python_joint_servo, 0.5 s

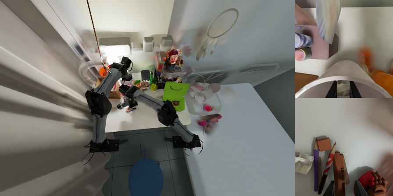R joints 52 146 133 -68 -8 -65, 307 124 35, -1 21 -98, 88 46 9, 30. L joints -19 139 133 -64 -10 -20, 532 156 106, 38 6 -92, 5 -100 -4, 18. Camera 51 2 730, 41 -3 -91, -4 -100 2
right.servo_j([0.908, 2.546, 2.325, -1.186, -0.140, -1.142])
right.gripper.move(0.030)
left.servo_j([-0.332, 2.418, 2.316, -1.114, -0.181, -0.355])
left.gripper.move(0.018)

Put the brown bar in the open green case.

right.servo_j([0.910, 2.539, 2.283, -1.181, -0.113, -1.144])
left.servo_j([-0.317, 2.489, 2.347, -1.160, -0.106, -0.345])
left.gripper.move(0.000)
